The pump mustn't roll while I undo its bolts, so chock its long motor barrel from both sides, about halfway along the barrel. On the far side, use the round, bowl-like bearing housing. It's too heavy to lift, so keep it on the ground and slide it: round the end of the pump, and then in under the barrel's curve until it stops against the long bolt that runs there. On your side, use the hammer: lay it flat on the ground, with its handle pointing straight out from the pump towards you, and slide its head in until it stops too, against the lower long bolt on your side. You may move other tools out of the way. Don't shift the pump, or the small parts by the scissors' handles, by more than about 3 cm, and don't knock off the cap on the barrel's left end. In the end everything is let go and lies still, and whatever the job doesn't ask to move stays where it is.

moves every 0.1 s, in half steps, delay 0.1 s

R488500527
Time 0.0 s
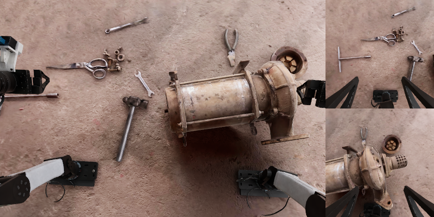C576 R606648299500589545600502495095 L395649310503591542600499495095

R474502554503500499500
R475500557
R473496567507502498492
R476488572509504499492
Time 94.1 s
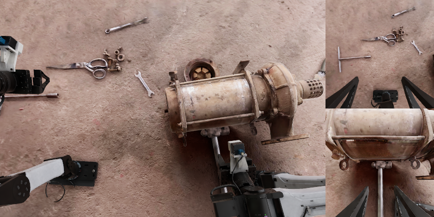C576 R548679254493574567599497514054 L395649310503591542600499495095

hold
hold
hold
hold
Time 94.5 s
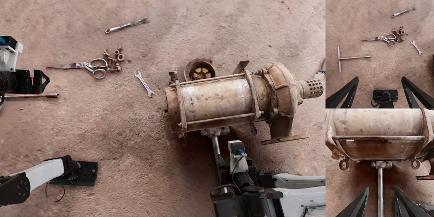C576 R548679254493574567599497514054 L395649310503591542600499495095

done
